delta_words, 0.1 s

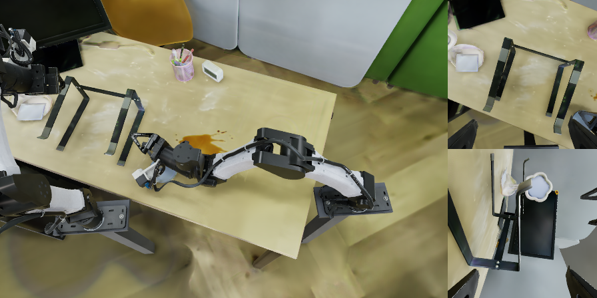R -269 840 418, -87 -1 49, -8 -98 -16, 87. L -475 648 484, -1 88 48, 100 -1 5, 92. Camera 955, -2 91 42, 100 2 0

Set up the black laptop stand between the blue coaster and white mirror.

R right 15 up 41 near 16 tipaway 1 tipleft 2 open 1 L right 0
